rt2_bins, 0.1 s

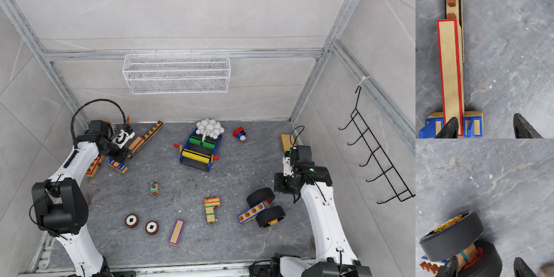R 266 -346 176, 32 -7 -94, -16 -99 2, 52. L 473 292 115, 41 -24 -88, -55 -83 -2, 53. Camera -67 -30 912, 61 -4 -79, -5 -100 2

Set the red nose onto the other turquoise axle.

0 128 128 128 128 128 128 105 135 133 126 129 129 130 101
